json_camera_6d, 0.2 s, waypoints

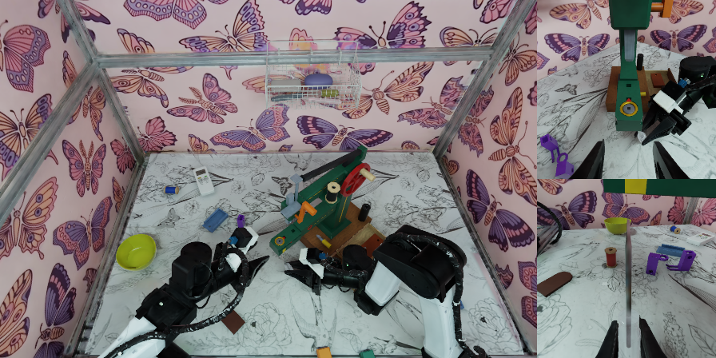R 58 245 852, -96 -5 28, 21 -77 60, 17. L -24 171 726, 73 -27 63, 64 59 -49, 44. Camera 880, -2 -64 -77
{"right": {"position": [0.058, 0.245, 0.852], "rotation": [-0.183, -0.636, -0.749, 0.213, -0.770, 0.602], "gripper": 0.017}, "left": {"position": [-0.024, 0.171, 0.726], "rotation": [0.236, -0.761, -0.604, 0.639, 0.590, -0.494], "gripper": 0.044}}

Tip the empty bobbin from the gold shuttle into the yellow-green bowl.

{"right": {"position": [0.055, 0.235, 0.857], "rotation": [-0.153, -0.647, -0.747, 0.213, -0.760, 0.615], "gripper": 0.002}, "left": {"position": [-0.023, 0.171, 0.726], "rotation": [0.234, -0.764, -0.602, 0.639, 0.588, -0.497], "gripper": 0.043}}
